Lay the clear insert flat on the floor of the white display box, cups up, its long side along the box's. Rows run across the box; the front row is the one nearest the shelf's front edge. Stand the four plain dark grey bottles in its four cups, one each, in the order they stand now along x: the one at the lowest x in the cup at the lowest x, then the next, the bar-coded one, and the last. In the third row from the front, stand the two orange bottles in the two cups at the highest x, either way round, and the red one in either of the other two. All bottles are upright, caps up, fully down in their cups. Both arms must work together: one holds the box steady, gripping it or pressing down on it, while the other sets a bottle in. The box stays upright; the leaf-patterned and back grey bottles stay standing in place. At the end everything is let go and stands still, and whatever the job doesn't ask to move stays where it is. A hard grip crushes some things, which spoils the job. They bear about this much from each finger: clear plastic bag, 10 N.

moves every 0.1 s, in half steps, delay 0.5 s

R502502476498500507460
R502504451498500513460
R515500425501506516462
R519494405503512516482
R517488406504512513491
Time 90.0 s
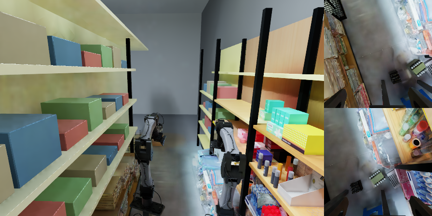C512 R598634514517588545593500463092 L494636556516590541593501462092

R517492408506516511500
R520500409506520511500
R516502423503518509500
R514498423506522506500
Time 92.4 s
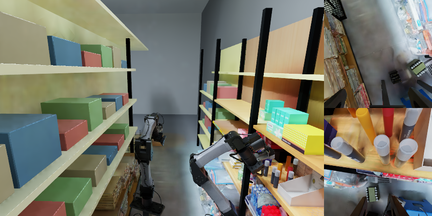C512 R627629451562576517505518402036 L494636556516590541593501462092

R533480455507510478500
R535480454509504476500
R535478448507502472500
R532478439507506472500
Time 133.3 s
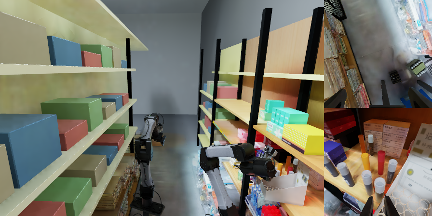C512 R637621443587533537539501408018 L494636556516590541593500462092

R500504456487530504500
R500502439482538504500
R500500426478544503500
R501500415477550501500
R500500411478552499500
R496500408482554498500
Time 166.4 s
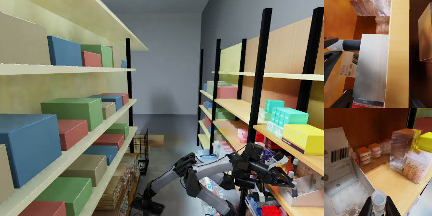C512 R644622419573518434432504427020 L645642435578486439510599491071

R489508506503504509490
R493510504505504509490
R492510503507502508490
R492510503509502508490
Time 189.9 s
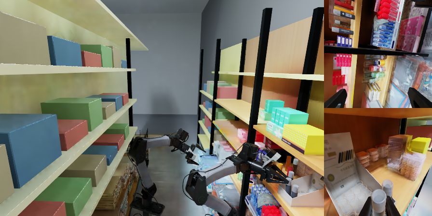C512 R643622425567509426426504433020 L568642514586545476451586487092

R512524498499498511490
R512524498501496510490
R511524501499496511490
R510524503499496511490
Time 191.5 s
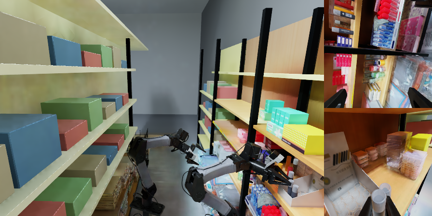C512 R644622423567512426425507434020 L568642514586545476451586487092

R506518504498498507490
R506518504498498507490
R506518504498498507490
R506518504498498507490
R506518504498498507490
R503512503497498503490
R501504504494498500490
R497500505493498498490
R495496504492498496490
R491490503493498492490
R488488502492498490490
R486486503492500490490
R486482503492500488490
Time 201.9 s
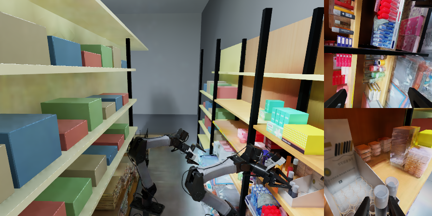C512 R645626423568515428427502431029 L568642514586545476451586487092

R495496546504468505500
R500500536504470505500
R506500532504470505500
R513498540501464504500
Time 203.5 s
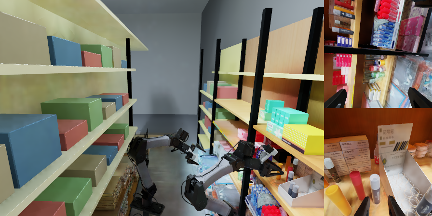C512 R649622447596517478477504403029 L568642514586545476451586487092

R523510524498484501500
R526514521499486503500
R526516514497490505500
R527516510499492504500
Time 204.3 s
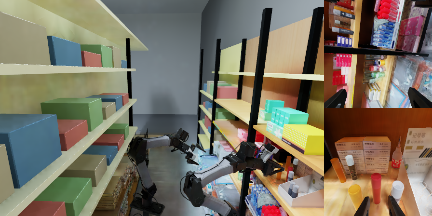C512 R654623452599516494493501400029 L568642514586545476451586487092

R508502512500492500500
R508502512500494500500
R508502512500494500500
R508502510
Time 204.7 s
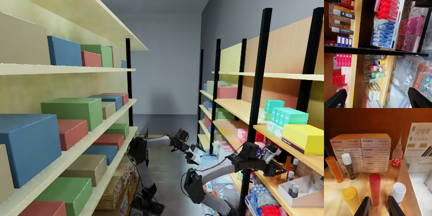C512 R656624452598518494494500400029 L568642514586545476451586487092

R504502507
R503502503
R501502502
hold
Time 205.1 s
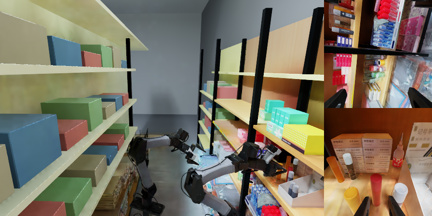C512 R656624453598518495495501400029 L568642514586545476451586487092

R500504500
R500504500
R500504500
R500504500
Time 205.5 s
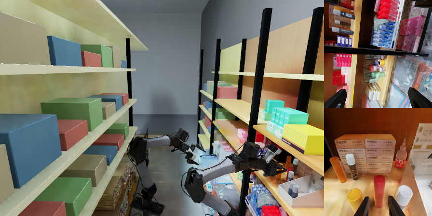C512 R657624454598517497497501400029 L568642514586545476451586487092

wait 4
R514502497
R524502496
R525502498
R523498499
R518492502
R518492502501496496500
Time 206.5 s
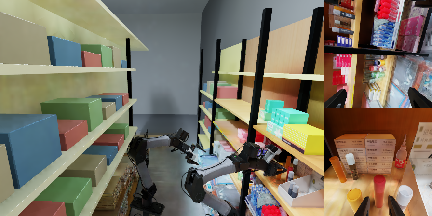C512 R657624454598518497497501400029 L568642514586545476451586487092

R512492504501496496500
R512492504
R512492504
R516494503
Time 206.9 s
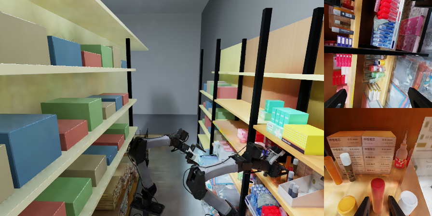C512 R661626453598520495495500400029 L568642514586545476451586487092

R513496502
R507494502
R503492501
R501494502
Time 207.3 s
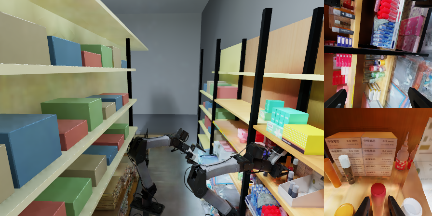C512 R663626453598519496496500400029 L568642514586545476451586487092

R499494503
R499494503
R498494501
R498494501
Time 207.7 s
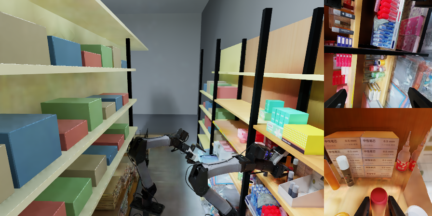C512 R665627453598520496496500400029 L568642514586545476451586487092

R498496501
R498496501
R498496501
R498496501
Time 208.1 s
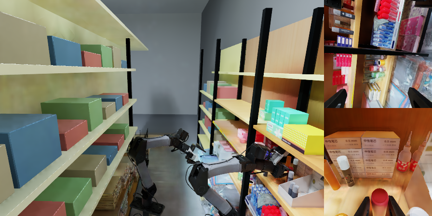C512 R665627453598520496496500400029 L568642514586545476451586487092

R497496499
hold
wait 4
R500500500500500500472
R500500500500500500472
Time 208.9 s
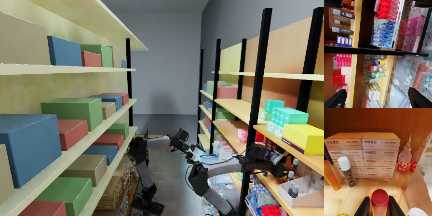C512 R665626453598519497497500400029 L568642514586545476451586487092

R500500500500500500481
R500500500500500500481
R500500500500500500481
hold
hold
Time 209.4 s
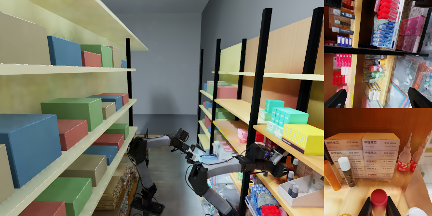C512 R665626453598519497497500400021 L568642514586545476451586487092

R488498496499502503490
R476498491499506503490
R454498488496506499490
R438500485494506496490
R428508482492510496490
R428522480490512501490
R443514475492518501490
R454502465493524498490
R464486457497534492490
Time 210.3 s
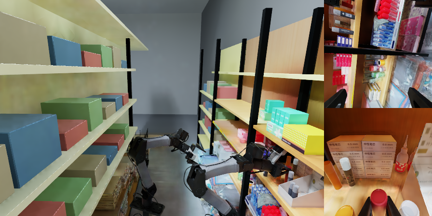C512 R660623452599514496496500400021 L568642514586545476451586487092

R465468453501540485490
R466456448508544480490
R466446442513550475490
R469446439519552475490
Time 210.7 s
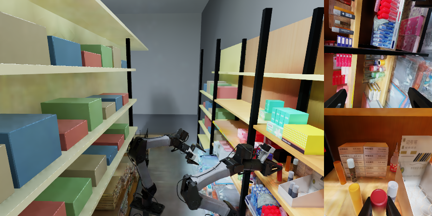C512 R649620450600505493493500400021 L568642514586545476451586487092

R469450441522550478490
R477462438523550482490
R483470443523548486490
R495482447521546487490
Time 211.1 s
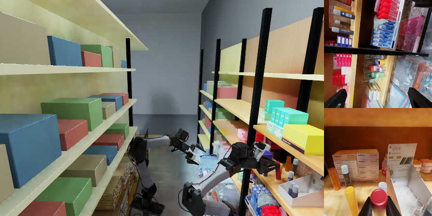C512 R644614447598497480480502402021 L568642514586545476451586487092

R500492451519544487490
R507510453514542491490
R513526458511540496490
R518544473506532506490
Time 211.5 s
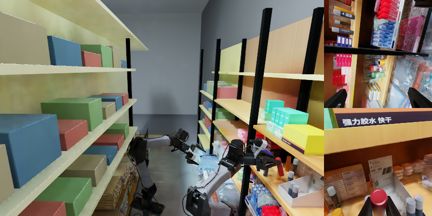C512 R640606439590488458460518410021 L568642514586545476451586487092

R523554486504526513490
R527560499503518520490
R530562502499514523490
R531556504498508524490
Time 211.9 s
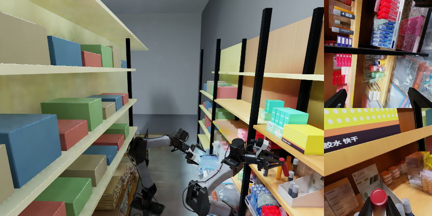C512 R641605432578486439445529422021 L568642514586545476451586487092

R533556504494504525490
R532552500493502528490
R531550498493500528490
R532546500491498529490
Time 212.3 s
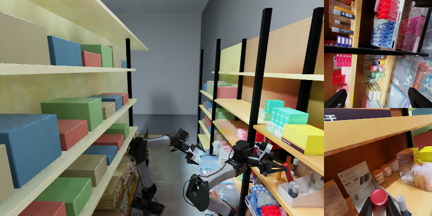C512 R644610431572490432436529428021 L568642514586545476451586487092

R532538502491498529490
R532532502491498529490
R532526500491498530490
R528516497493500528490
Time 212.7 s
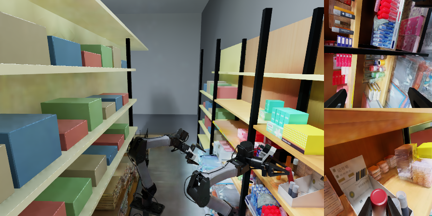C512 R647615429570495429431523431021 L568642514586545476451586487092

R524508496494502525490
R520508497495502523490
R520508495496502520490
R519506494496502518490
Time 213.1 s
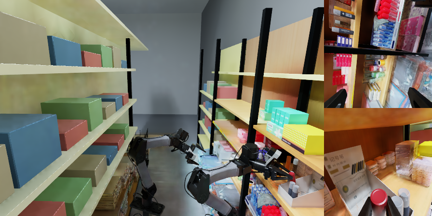C512 R650619428569499428428511431021 L568642514586545476451586487092

R518502492497504516490
R515500495496502514490
R510500499498502511490
R506502500499500509490
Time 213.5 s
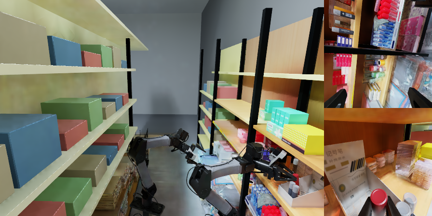C512 R653620427568504427427502432021 L568642514586545476451586487092

R503500501499500509490
R502498499500500506490
R502498499500500506490
hold
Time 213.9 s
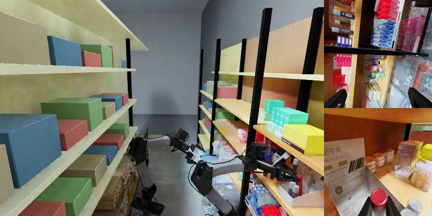C512 R656621426566506425425498433021 L568642514586545476451586487092

R503506501
R500506500
R500502500
hold
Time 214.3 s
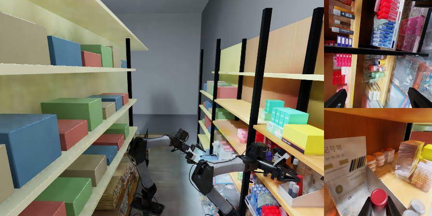C512 R656620426566506425426496433021 L568642514586545476451586487092

hold
R500496500
hold
hold
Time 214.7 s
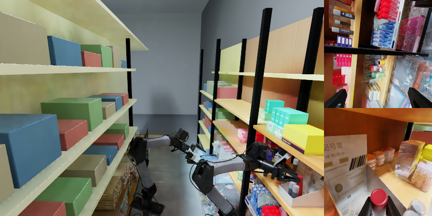C512 R656621426566508425426494433021 L568642514586545476451586487092

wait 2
R502502499498500507490
R505504496496500514490
R506504494494500521490
R506508494495498523490
R504510494496498525490
R504512494496498525490
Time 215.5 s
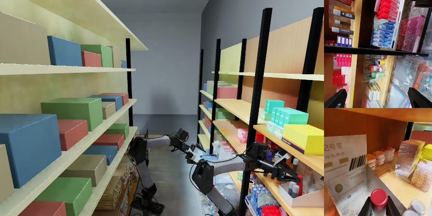C512 R656621426566508425426494433021 L568642514586545476451586487092

R503516497494498521490
R499518498497500516490
R497522499497500516490
R497524499497500516490
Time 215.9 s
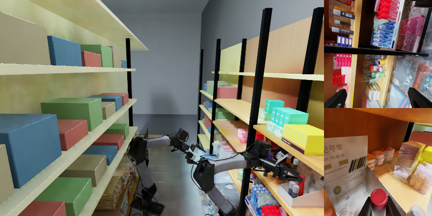C512 R657620425565512425426487434021 L568642514586545476451586487092

R498518501498500511490
R500512500500498506490
R503508501503498503490
R503506503
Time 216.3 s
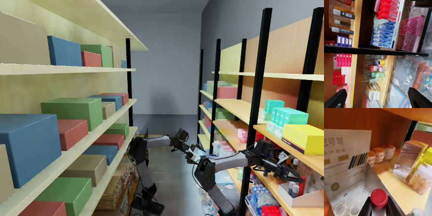C512 R658622425565517426428480433021 L568642514586545476451586487092

R503504503504498501490
R503504503
R506504504504498501490
R506504504504498501490
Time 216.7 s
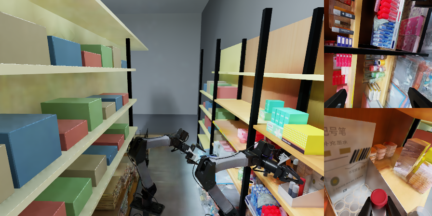C512 R658623425565519426430478432021 L568642514586545476451586487092

R506504506506498498490
R506504504
R501506502505502496490
R497506499504504494490
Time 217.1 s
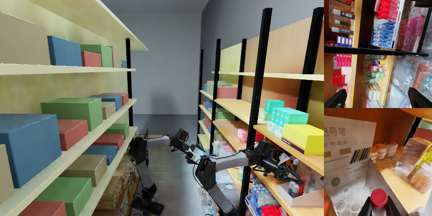C512 R659623425565520427430479432021 L568642514586545476451586487092

R494508496506506492490
R492508494505506490490
R489510493505508490490
R487512492506510487490
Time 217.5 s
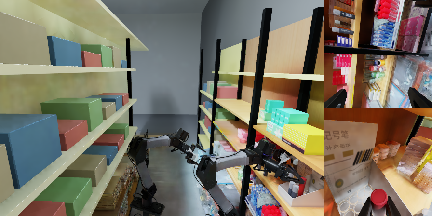C512 R660623426566521428430482431021 L568642514586545476451586487092

R485514488504512488490
R485514486505516490490
R487514486504516492490
R489516485503518495490
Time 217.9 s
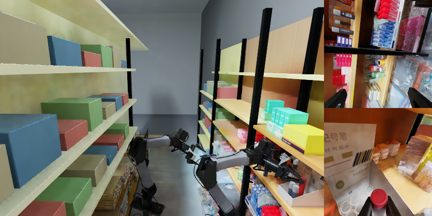C512 R660623426566521428429487431021 L568642514586545476451586487092

R489516485501518497490
R490518482502520499490
R489516485500516500490
R490516489497512503490
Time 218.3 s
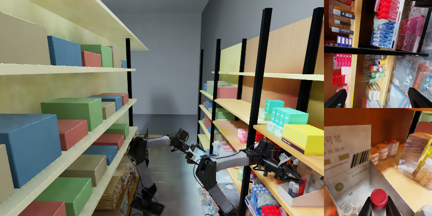C512 R659623425565520427427494432021 L568642514586545476451586487092

R490516491496510506490
R490516491496508508490
R490516491496508508490
R490516491496508508490
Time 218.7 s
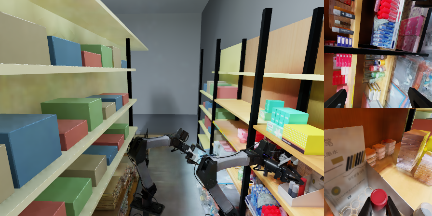C512 R659623424562519424423499436021 L568642514586545476451586487092

R491516492496508508490
R494514494496506508490
R494514496496504508490
R495514497497502510490
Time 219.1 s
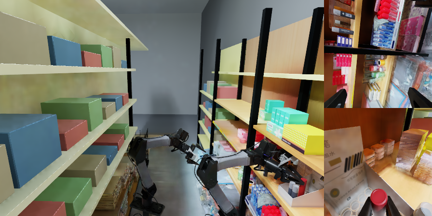C512 R659623424562519424422500437021 L568642514586545476451586487092

R497514499497500510490
R500514500498498507490
R503512501498498507490
R503512501
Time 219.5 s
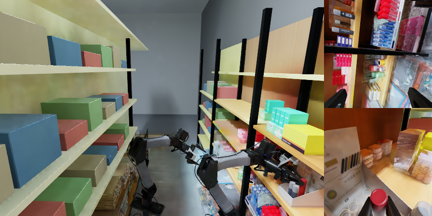C512 R658623423559519422420500440021 L568642514586545476451586487092

R503512501
R503510501
R501510502
R501510502
R501510502
R501510502
R503510501
R500510500
R501510502
R498510501
R498512501
R496512501
R494514502498498507490
R492514503498498507490
R491516503498498507490
R492516503499498509490
R494516502497498510490
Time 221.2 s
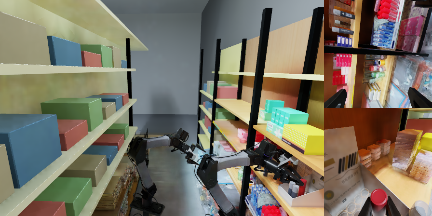C512 R658623423559518421420500440021 L568642514586545476451586487092

R495516504497498510490
R497516503497498510490
R497514503497498510490
R497514503498498511490
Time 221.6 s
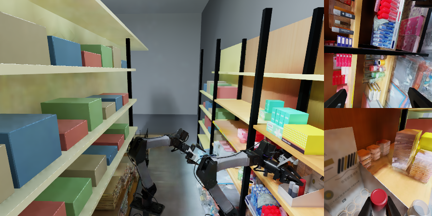C512 R657623423559518421420501440021 L568642514586545476451586487092

R497514503498498511490
R497514503497498510490
R495514504497498510490
R497514503497498510490
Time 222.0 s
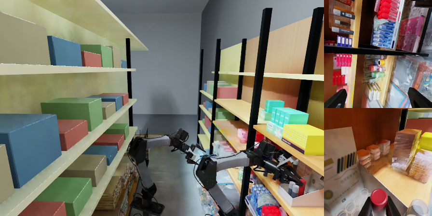C512 R657623423559518421420501440021 L568642514586545476452586487092

R497514503498498511490
R497514503498498511490
R497514503497498510490
R495514504497498510490
R497502503494498506490
R497492505491498505490
R498482507490498501490
R498474507489500498490
R496462506492502490490
R496462508492502488490
R494460506493502485490
R494458506492502484490
R494458506494502483490
